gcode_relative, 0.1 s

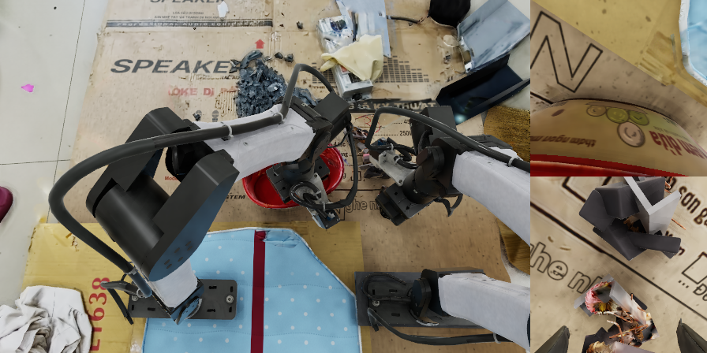R 192 -200 35, 5 4 -100, 59 -81 0, 79. L 215 5 45, -6 -3 -100, -52 85 0, 50. Camera -10 34 716, 35 5 -94, 2 -100 -5

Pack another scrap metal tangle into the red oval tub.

T1 G91 G1 X0.2 Y0.0 Z0.6 A0.3 B0.0 C-0.2 S38.4
T2 G91 G1 X0.0 Y0.2 Z0.4 A0.0 B0.0 C0.0 S50.0
